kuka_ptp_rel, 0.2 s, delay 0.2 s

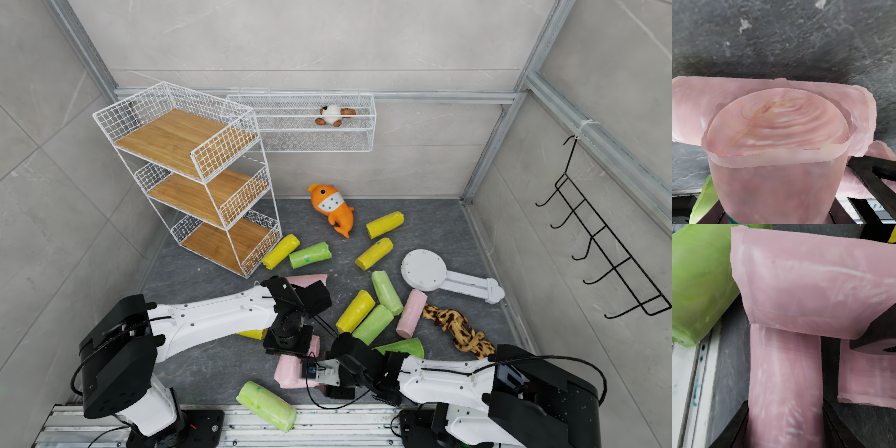R joints 63 78 20 10 -13 -24, 106 -17 34, 10 68 -73, 99 -1 12, 43. L joints -56 102 69 -62 5 -47, 149 53 70, -13 2 -99, -16 -99 0, 45. Camera -47 -54 801, 64 0 -77, 0 -100 0

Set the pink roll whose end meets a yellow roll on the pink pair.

R: GRIP(37.1)
L: PTP_REL {A1 0.20, A2 -0.09, A3 -0.07, A4 0.06, A5 0.24, A6 0.24}
L: GRIP(69.5)
